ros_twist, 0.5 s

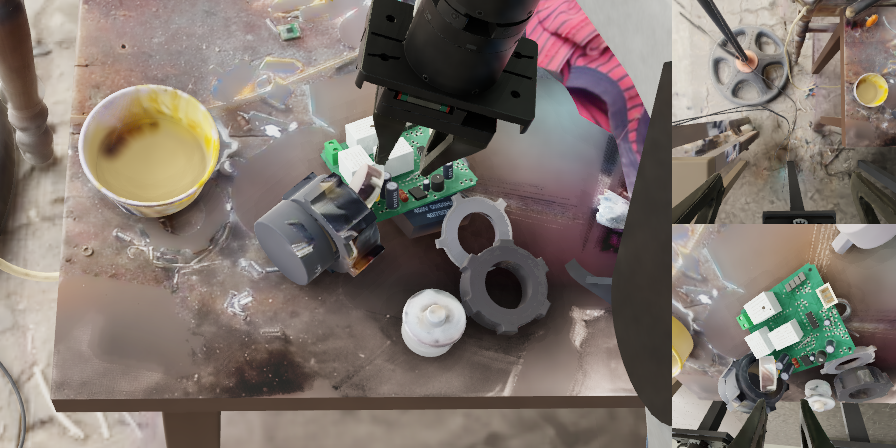R 356 -128 83, -15 16 -98, -22 -97 -13, 26. L 275 269 305, 46 -1 -89, 0 -100 1, 93. Camera 1 -12 712, 44 -10 -89, -4 -99 9

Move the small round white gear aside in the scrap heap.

right_twist: {linear: {x: -0.001, y: 0.000, z: -0.002}, angular: {x: -0.01, y: 0.01, z: -0.01}}
right_gripper: {position: 0.025}
left_twist: {linear: {x: 0.000, y: 0.000, z: 0.000}, angular: {x: 0.00, y: 0.00, z: 0.00}}
left_gripper: {position: 0.093}
